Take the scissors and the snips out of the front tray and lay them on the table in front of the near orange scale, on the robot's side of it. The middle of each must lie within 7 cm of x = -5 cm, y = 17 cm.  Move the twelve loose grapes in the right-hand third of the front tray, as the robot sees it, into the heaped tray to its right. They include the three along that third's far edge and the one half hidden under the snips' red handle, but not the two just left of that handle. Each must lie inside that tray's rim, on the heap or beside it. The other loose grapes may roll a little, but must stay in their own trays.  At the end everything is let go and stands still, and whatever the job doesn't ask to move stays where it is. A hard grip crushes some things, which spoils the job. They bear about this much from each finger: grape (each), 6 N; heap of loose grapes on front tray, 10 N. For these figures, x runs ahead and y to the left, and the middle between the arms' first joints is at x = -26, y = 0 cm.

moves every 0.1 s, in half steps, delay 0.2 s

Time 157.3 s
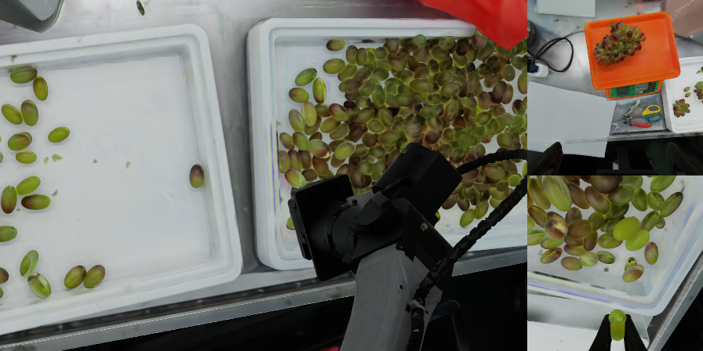C613 R611744228503600502531501405014 L420671219498588547600499506093

R566536499494498508500
R566540499494500508500
R548550496492498508500
R534556496492496508500
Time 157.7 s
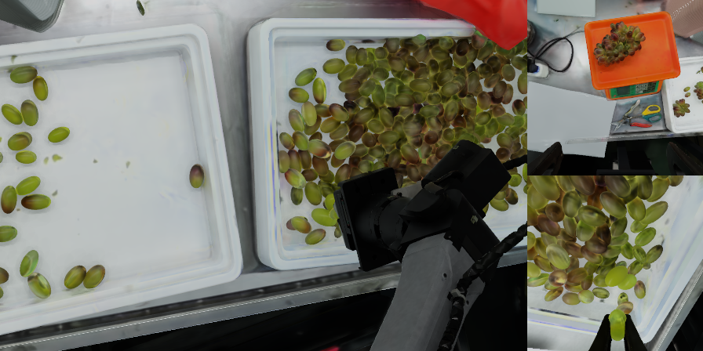C613 R625745230503600503528502404014 L420671219498588547600499506093

R510550492492494510525
R500540490494494508525
R496530492496494506514
R496526494496494506500
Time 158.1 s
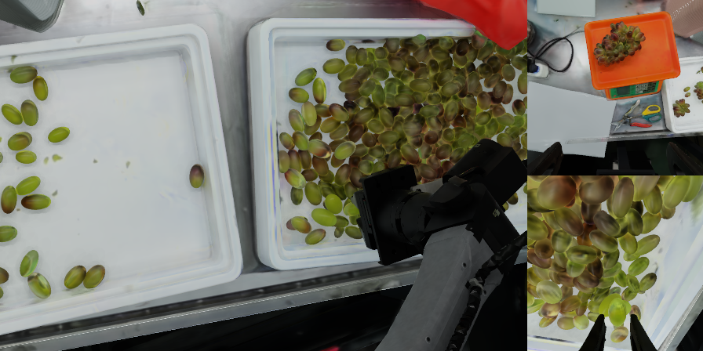C613 R630749230502600501527501404031 L420671219498588547600499506093

R496526494496496506500
R496526494496496504500
R496502496
R494472498498500500500
